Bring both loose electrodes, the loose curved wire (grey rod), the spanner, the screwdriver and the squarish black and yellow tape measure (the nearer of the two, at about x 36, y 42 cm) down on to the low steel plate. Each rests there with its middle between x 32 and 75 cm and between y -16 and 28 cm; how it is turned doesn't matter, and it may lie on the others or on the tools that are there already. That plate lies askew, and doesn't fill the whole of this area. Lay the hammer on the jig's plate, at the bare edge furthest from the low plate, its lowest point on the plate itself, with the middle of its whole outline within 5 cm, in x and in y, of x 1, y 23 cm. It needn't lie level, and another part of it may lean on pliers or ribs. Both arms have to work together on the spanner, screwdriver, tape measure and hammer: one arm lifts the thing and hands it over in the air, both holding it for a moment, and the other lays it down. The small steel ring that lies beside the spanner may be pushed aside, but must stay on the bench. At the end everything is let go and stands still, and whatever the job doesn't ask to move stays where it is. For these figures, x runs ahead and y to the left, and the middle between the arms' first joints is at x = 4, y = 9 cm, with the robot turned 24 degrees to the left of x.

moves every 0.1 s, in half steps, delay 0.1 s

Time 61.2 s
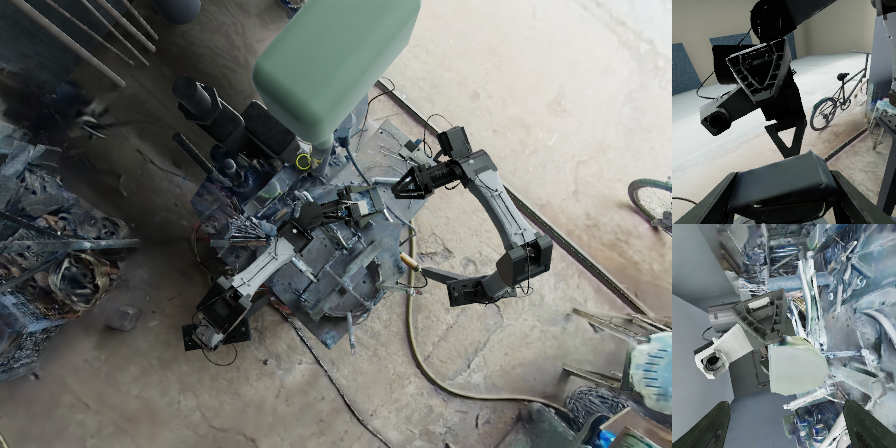C587 R541758285409521464524597497085 L533760280596504528527517405067

R471522489 L498494498
R456524478 L500494498
R450520471486502495500 L500496498
R454516474481504492500
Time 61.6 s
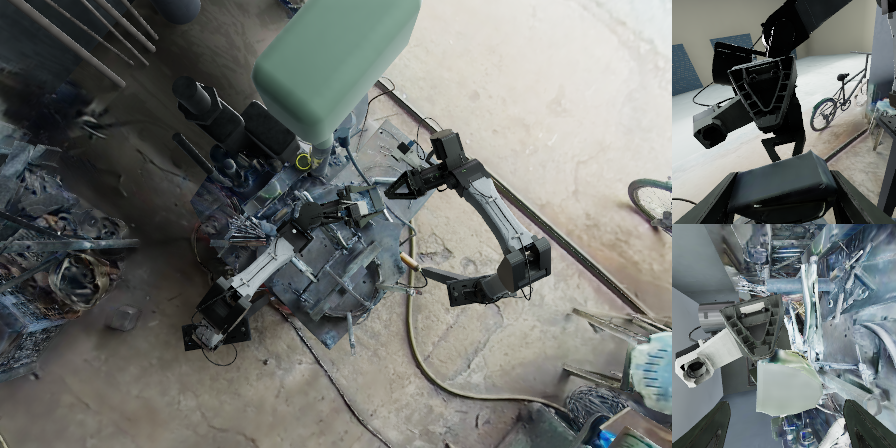C587 R534761283409520465519598507085 L533759280596504528527517405067

R460514478477504490500
R477512490479506488500
R490508499485506491500
R498504504491504493500
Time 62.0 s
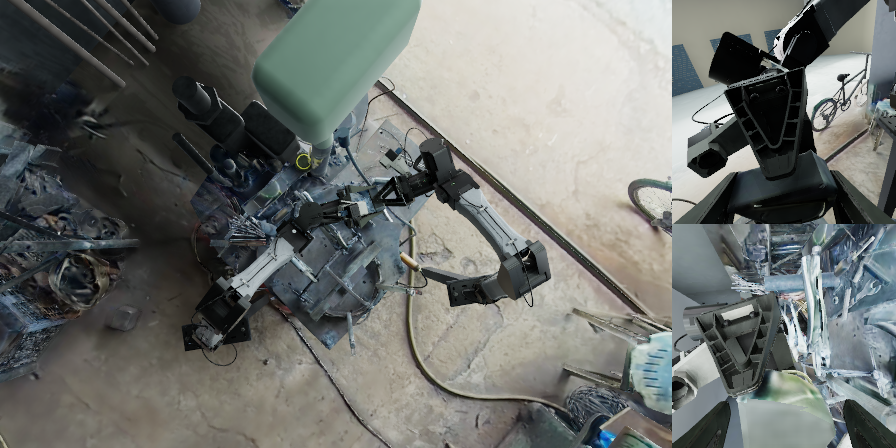C587 R530763280409520464522598499085 L533758280596504528527517405067

R500500504
R498500504498502498460
R498498504500502500460
R498498504500502500474
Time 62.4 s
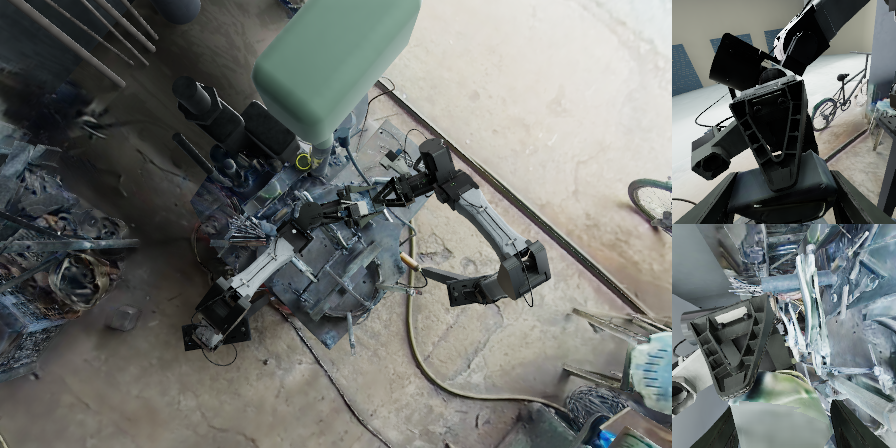C587 R530762280409520464522597497049 L533759280596505528527516405067

R497510506498502496491 L500496502
R498510504500502498492 L500496500
R496512504500500498494 L500496500
R498512502500500498494 L500496500
